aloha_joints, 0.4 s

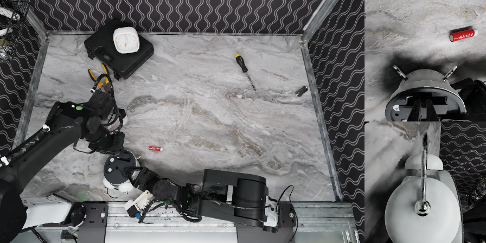R joints 79 119 33 67 16 -88, 130 129 51, 44 85 -30, 10 29 95, 53. L joints -22 84 54 -60 18 -9, 196 167 87, -13 -28 -95, -21 -93 31, 9. Camera 0 -28 852, 37 -1 -93, 0 -100 1
[-0.390, 1.470, 0.941, -1.049, 0.319, -0.151, 0.10, 1.373, 2.069, 0.581, 1.162, 0.277, -1.527, 0.57]

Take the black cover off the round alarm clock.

[-0.381, 1.441, 0.954, -1.091, 0.329, -0.138, 0.00, 1.373, 2.070, 0.581, 1.163, 0.277, -1.527, 0.14]
